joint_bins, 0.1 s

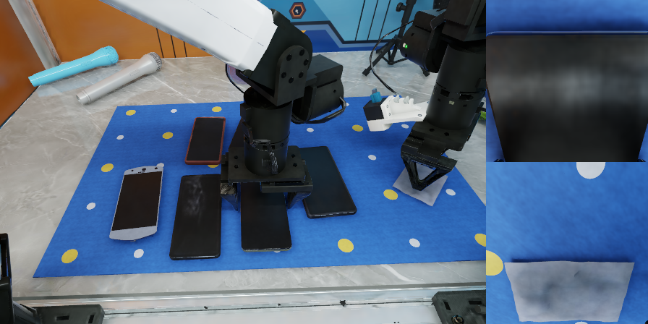R joints 10 89 52 -59 4 -37, 221 -275 46, -7 -7 -99, 74 -67 0, 94. L joints -60 114 78 -55 0 -59, 183 -4 19, -1 1 -100, -1 -100 -1, 81. Camera -108 26 392, 72 0 -70, -3 -100 -3

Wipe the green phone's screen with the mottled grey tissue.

128 128 128 128 128 128 255 128 127 129 126 128 128 238
